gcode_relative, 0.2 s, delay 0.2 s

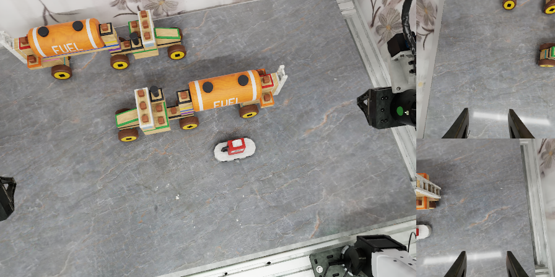R 309 -353 232, 49 -5 -87, -7 -100 2, 46. L 297 359 235, 50 5 -87, 10 -100 0, 46. Camera 162 7 759, 26 -6 -96, -22 -98 0

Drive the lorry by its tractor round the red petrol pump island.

T1 G91 G1 X0.1 Y0.3 Z0.7 A0.0 B0.0 C0.0 S46.4
T2 G91 G1 X0.0 Y0.0 Z0.0 A0.0 B0.0 C0.0 S46.9
